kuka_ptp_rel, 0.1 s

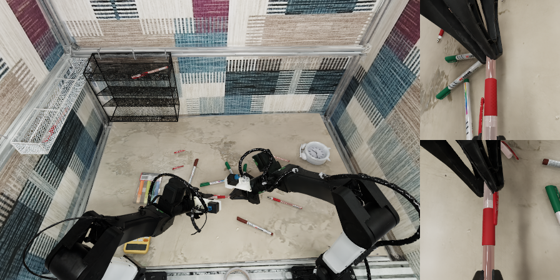R joints 30 96 53 -18 -42 -51, 264 -33 79, -2 75 -66, 100 2 -1, 8. L joints -33 80 24 23 23 63, 258 57 81, 42 -74 -52, -77 1 -64, 12. Camera -113 56 880, 63 -1 -78, -3 -100 -1

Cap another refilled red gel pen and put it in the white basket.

R: PTP_REL {A1 -0.07, A2 0.00, A3 -0.17, A4 0.01, A5 -0.02, A6 -0.14}
R: GRIP(31.7)
L: PTP_REL {A1 0.02, A2 -0.07, A3 -0.04, A4 0.03, A5 0.00, A6 -0.02}
L: GRIP(0.0)
